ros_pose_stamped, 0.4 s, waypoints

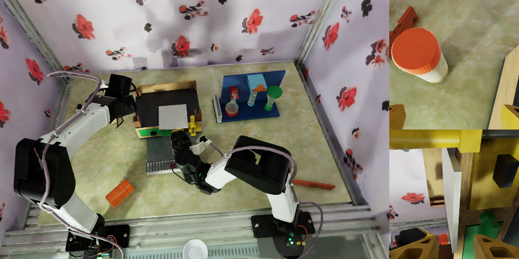R 319 33 98, 95 27 -16, -15 -4 -99, 25. L 430 246 139, 60 27 -75, 36 -93 -5, 73. Camera -117 -19 841, 52 -2 -85, -7 -100 -2
right_pose: {position: {x: 0.3194, y: 0.0328, z: 0.0977}, orientation: {x: -0.608, y: 0.457, z: -0.390, w: 0.518}}
right_gripper: {position: 0.0250}
left_pose: {position: {x: 0.4305, y: 0.2462, z: 0.1389}, orientation: {x: -0.921, y: -0.164, z: -0.341, w: 0.088}}
left_gripper: {position: 0.0726}

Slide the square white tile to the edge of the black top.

right_pose: {position: {x: 0.3195, y: 0.0330, z: 0.0988}, orientation: {x: -0.607, y: 0.457, z: -0.390, w: 0.520}}
right_gripper: {position: 0.0257}
left_pose: {position: {x: 0.4524, y: 0.2976, z: 0.0848}, orientation: {x: -0.875, y: -0.235, z: -0.410, w: 0.110}}
left_gripper: {position: 0.0739}
